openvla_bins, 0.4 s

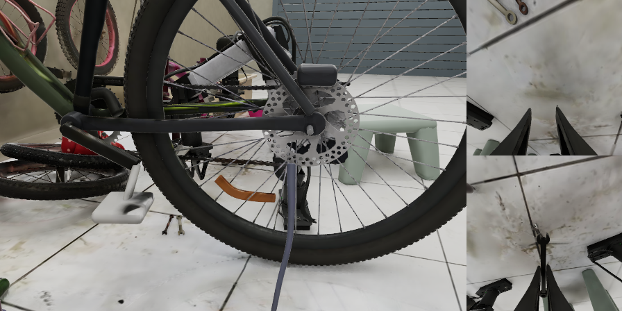R -10 -136 1353, 0 93 36, 49 -31 81, 7. L -105 54 1087, 8 95 32, -77 -14 62, 34. Camera 470, 0 -95 -32

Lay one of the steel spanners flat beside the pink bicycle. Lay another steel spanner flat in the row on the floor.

125 164 99 129 106 120 0 123 130 109 128 111 125 94
